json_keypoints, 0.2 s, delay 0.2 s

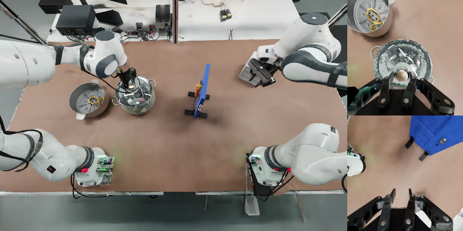R 383 -418 281, 0 0 -100, 86 51 0, 40. L 420 285 194, 0 1 -100, 87 -49 -1, 47. Camera -51 22 935, 35 1 -94, 0 -100 -1
{"right": {"points": [383.2, -418.0, 400.7, 356.8, -433.4, 280.8, 408.6, -402.7, 280.6]}, "left": {"points": [420.3, 284.5, 314.3, 449.0, 268.9, 194.1, 390.8, 302.0, 194.6]}}

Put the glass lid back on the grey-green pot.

{"right": {"points": [383.2, -418.2, 400.6, 356.7, -433.4, 280.7, 408.6, -402.6, 280.5]}, "left": {"points": [420.7, 282.9, 314.2, 432.0, 276.8, 194.1, 408.5, 290.2, 194.2]}}
